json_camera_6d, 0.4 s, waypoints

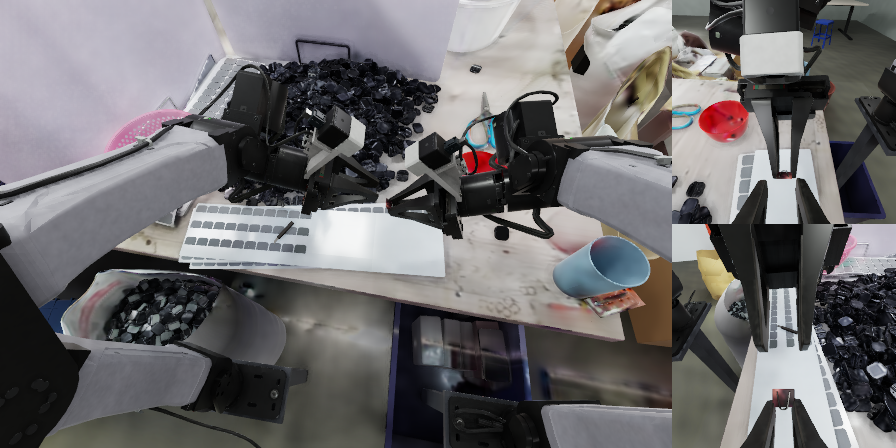R 94 -28 454, -88 11 46, 15 -86 49, 14. L 48 -51 425, 96 22 15, -13 88 -45, 22. Camera 553, -8 -44 -90
{"right": {"position": [0.094, -0.028, 0.454], "rotation": [-0.454, -0.503, -0.736, 0.150, -0.857, 0.493], "gripper": 0.014}, "left": {"position": [0.048, -0.051, 0.425], "rotation": [0.234, -0.410, -0.881, -0.133, 0.884, -0.447], "gripper": 0.022}}

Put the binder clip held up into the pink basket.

{"right": {"position": [0.084, -0.041, 0.438], "rotation": [-0.382, -0.459, -0.802, 0.141, -0.887, 0.440], "gripper": 0.012}, "left": {"position": [0.048, -0.051, 0.425], "rotation": [0.234, -0.400, -0.886, -0.132, 0.890, -0.437], "gripper": 0.022}}
